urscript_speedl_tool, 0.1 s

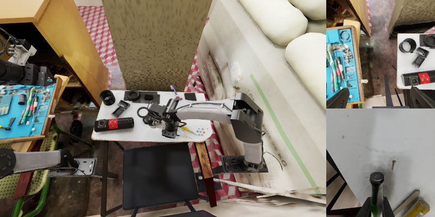R 51 703 248, 3 100 -2, 26 1 97, 16. L -459 414 353, -1 88 47, 100 2 -1, 92. Camera 727, 2 87 49, 100 -2 0

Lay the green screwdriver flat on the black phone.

speedl(in_tool([-0.075, 0.115, -0.069, -0.03, 0.09, 0.60]), a=5) # right
rq_move(220) # right
speedl(in_tool([0.000, 0.000, 0.000, 0.00, 0.00, 0.00]), a=5) # left
rq_move(0) # left
